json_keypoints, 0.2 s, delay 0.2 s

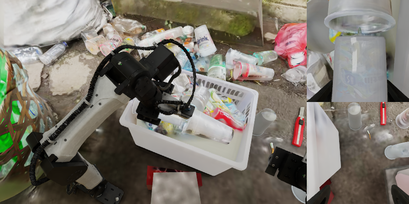R 277 -277 302, 47 -1 -88, 0 -100 1, 94. L 284 99 296, 27 -21 -94, -96 -7 -26, 77. Camera 20 -15 832, 44 24 -87, 46 -89 -1
{"right": {"points": [220.2, -275.8, 407.8, 276.7, -219.6, 301.6, 277.0, -333.6, 302.5]}, "left": {"points": [251.0, 123.9, 409.1, 237.0, 95.4, 283.6, 330.5, 102.4, 309.2]}}

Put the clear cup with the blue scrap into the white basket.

{"right": {"points": [220.1, -275.8, 407.9, 276.6, -219.5, 301.7, 276.8, -333.5, 302.6]}, "left": {"points": [251.9, 122.1, 389.0, 229.6, 96.1, 260.8, 338.9, 103.4, 290.6]}}
